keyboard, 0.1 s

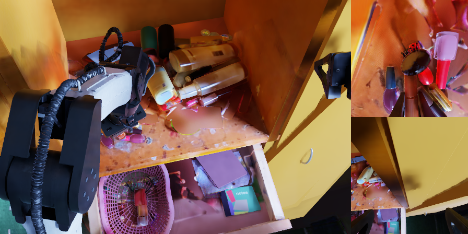R 280 402 390, -17 56 81, 98 3 19, 94. L -143 676 447, -27 93 24, 79 8 60, 18. Camera 705, 0 82 57, 100 0 0

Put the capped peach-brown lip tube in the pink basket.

L> x3
